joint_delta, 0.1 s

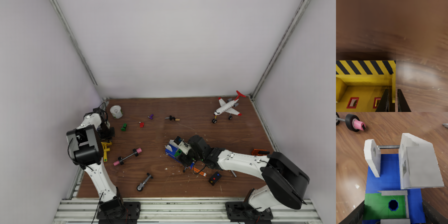R joints 47 88 44 0 -6 -5, 257 2 78, 40 58 -71, 82 -58 -1, 72. L joints 18 117 86 -58 0 3, 365 433 32, 0 0 -100, 27 -96 0, 13. Camera -110 37 879, 64 3 -77, 1 -100 -4

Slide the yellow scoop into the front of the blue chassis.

R500500500500500500489 L500501499502500500487
